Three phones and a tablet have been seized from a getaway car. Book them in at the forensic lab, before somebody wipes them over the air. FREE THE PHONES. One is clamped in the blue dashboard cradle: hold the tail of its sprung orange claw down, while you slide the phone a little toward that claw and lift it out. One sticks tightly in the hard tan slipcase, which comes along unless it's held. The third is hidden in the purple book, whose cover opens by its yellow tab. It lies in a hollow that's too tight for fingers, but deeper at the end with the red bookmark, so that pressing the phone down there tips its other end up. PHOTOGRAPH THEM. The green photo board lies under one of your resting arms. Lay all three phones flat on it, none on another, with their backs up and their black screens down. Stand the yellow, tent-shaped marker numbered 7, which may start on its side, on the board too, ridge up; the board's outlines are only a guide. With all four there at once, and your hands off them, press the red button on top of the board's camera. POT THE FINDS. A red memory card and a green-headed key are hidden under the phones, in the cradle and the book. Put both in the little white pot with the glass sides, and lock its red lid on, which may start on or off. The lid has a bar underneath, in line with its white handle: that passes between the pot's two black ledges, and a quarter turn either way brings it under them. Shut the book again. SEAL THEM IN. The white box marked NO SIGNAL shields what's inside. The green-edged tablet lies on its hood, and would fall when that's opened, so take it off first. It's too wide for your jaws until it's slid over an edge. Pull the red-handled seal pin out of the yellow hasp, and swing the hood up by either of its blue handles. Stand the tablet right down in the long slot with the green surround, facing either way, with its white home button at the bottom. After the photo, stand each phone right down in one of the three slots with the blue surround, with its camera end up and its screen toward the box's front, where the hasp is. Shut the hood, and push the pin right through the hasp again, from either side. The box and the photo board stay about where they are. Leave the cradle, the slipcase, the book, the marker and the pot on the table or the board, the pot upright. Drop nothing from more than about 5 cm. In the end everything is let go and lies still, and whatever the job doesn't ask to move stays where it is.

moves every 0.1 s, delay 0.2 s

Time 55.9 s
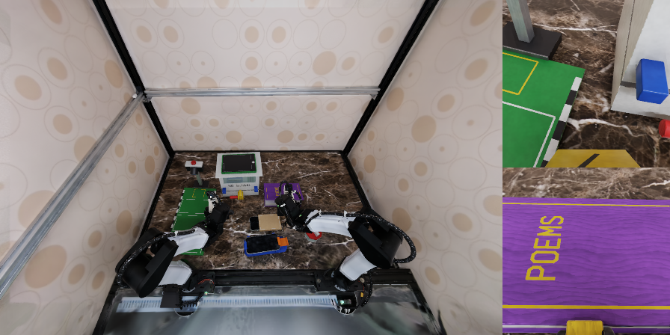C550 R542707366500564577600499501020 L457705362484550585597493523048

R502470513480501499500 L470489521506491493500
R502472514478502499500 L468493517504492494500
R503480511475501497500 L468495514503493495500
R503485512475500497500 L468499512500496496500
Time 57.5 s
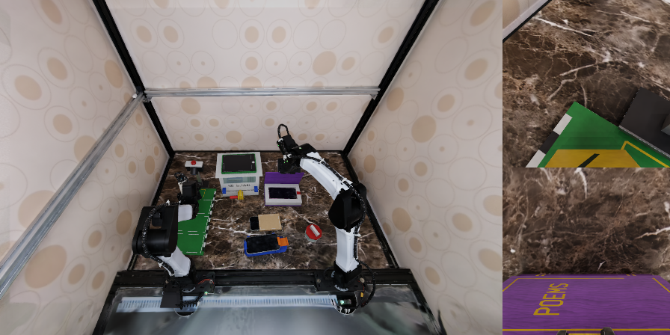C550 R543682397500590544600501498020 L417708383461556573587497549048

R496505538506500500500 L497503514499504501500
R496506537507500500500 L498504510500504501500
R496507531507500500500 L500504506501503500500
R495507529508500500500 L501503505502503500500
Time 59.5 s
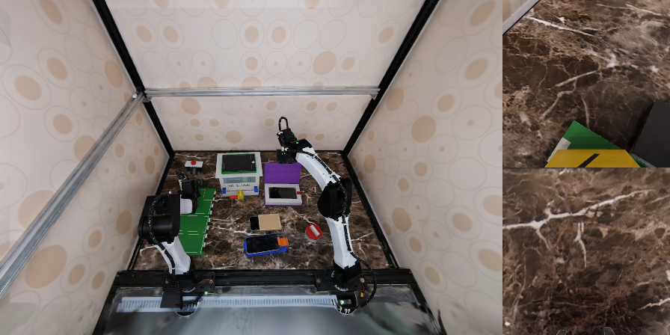C550 R543685417500584554600501498020 L414714388461558571588501547048

R497504501 L502503498
R497504499 L501502498
R497503498
R498503498
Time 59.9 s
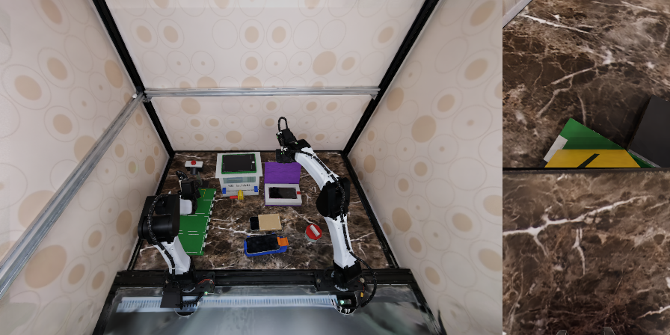C550 R543686419501583556600500498020 L414714388463558572589500545048

R498503497
R498502497
R498503498
R498503498
R498503497
R498502498
R498503498
R498502498499500501528 L500500500500500500526
R498502498499500501528 L500500500500500500526
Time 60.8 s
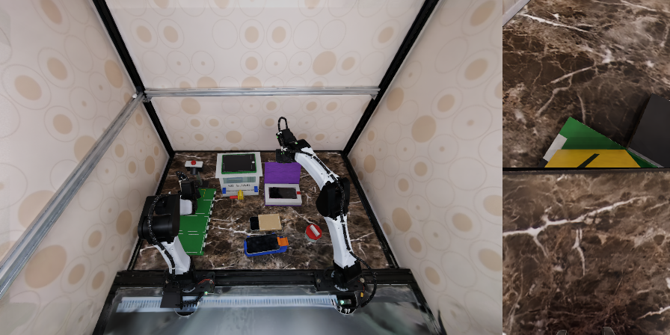C550 R543686419501583556600500498020 L414715387463558572589500545048

R500499500501500500516 L500501499500499500515
R501492502 L500501498
R501484505506500499500 L502500491498499500500
R502477506508500499500 L505499486497499500500
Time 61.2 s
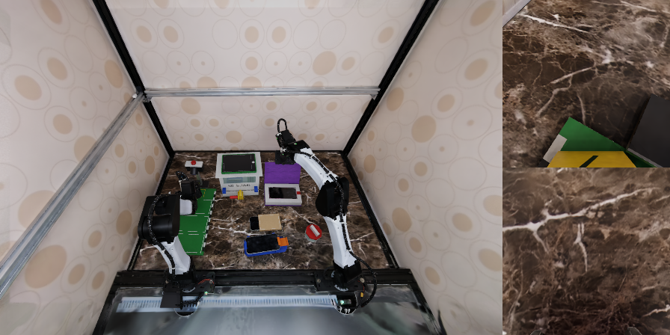C550 R542689418501584554600501497048 L414715387463558572589500545073

R502469504508499500500 L508491476496498501500
R503460500508498501500 L510481470496497501500
R505454492505495505500 L513471471496497504500
R507449484501493509500 L514469473495496507500
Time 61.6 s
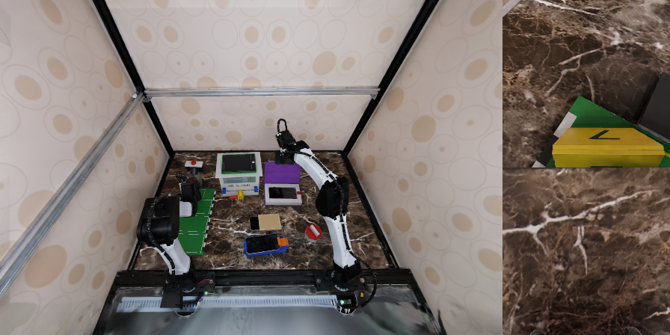C550 R542689419501584555600501497048 L415715382462561570589502546073

R515450480500491513500 L517476474491498513500
R523454481499491515500 L519483472488500517500
R523466483500492513500 L515488473487503516500
R516474487502492510500 L510489475487504515500
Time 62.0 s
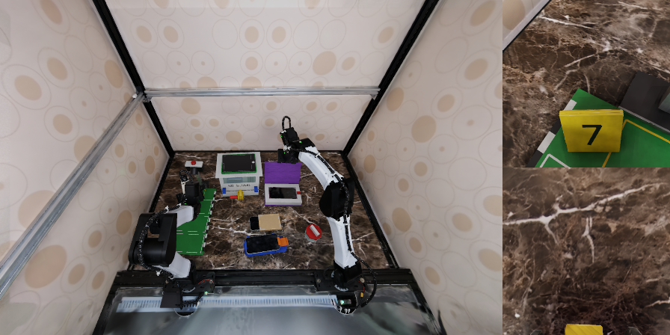C550 R544684415491586551600510501048 L421705377458559569589509546073

R508481488504492508500 L506489476488505513500
R505479492506492508500 L508490477487507512500
R509481490507492508495 L510486474486512512500
R515483489508493509495 L512481469484516512500
